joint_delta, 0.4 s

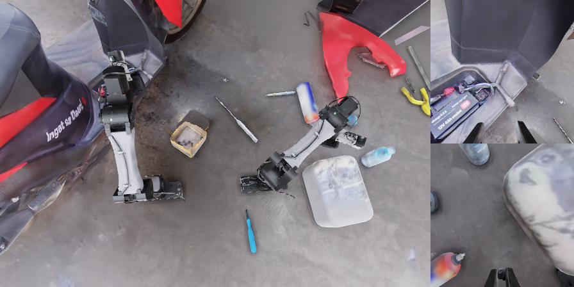R joints -53 77 79 -77 23 63, 108 -476 218, -17 -40 -90, -88 48 -5, 9. L joints 0 77 111 -68 0 -8, 336 236 426, 82 1 -57, 9 -99 12, 32. Camera -164 -5 1298, 27 -2 -96, -8 -100 0

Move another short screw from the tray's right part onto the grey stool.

R363476493524488419497 L500500500500500500501
